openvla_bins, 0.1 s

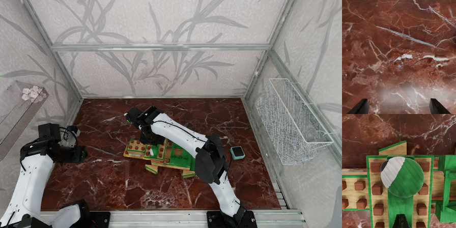R -74 128 820, 4 43 90, 99 11 -10, 0. L -408 179 773, 1 26 97, 100 0 -1, 67. Camera 876, -1 -64 -77

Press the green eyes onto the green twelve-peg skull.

128 129 130 128 128 128 0 128 128 128 128 128 128 185
